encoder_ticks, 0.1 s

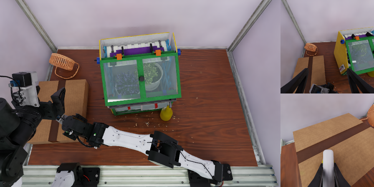R joints 72 145 127 -12 8 6, 222 354 118, 37 77 -51, 90 -44 -1, 19. L joints 2 49 84 -57 6 3, 244 290 411, 91 -9 -40, -10 -99 -1, 79. Camera 9 11 875, 42 0 -91, -2 -100 -1
2872,3703,3490,1908,2135,2111,19,2068,2611,3003,1396,2120,2081,79

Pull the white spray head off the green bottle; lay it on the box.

2869,3715,3478,1916,2124,2103,0,2068,2611,3003,1396,2120,2081,80
